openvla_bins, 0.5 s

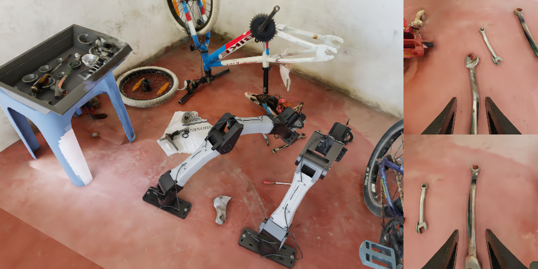R 604 77 1217, 51 16 85, 68 52 -51, 45. L 433 13 1281, 58 22 79, 55 61 -58, 45. Camera 983, -1 -69 -72

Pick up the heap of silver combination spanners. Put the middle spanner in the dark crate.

128 128 128 128 128 128 124 128 129 129 128 128 128 125
